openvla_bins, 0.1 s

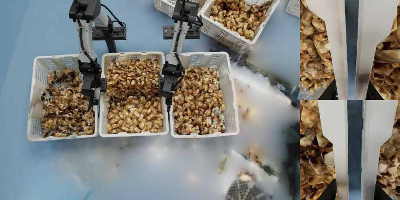R -273 -44 1210, 0 42 91, -100 4 -1, 51. L 93 -61 1217, -1 30 95, -100 3 -2, 43. Camera 1292, 1 -31 -95

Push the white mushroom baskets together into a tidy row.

127 128 127 128 128 128 23 129 128 128 128 128 128 0
